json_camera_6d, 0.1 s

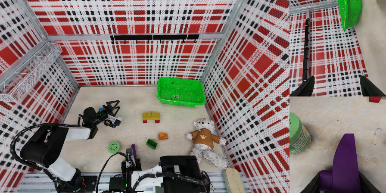R -79 371 707, -12 -17 98, 98 -15 10, 55. L -178 59 783, 71 -52 48, -14 57 81, 73. Camera 805, -1 -64 -77
{"right": {"position": [-0.079, 0.371, 0.707], "rotation": [-0.125, -0.974, -0.188, 0.984, -0.145, 0.098], "gripper": 0.055}, "left": {"position": [-0.178, 0.059, 0.783], "rotation": [0.689, 0.644, -0.331, -0.138, 0.565, 0.813], "gripper": 0.073}}

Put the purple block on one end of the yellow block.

{"right": {"position": [-0.082, 0.348, 0.678], "rotation": [-0.093, -0.982, -0.165, 0.982, -0.117, 0.145], "gripper": 0.014}, "left": {"position": [-0.176, 0.077, 0.768], "rotation": [0.641, 0.626, -0.444, -0.103, 0.643, 0.759], "gripper": 0.057}}
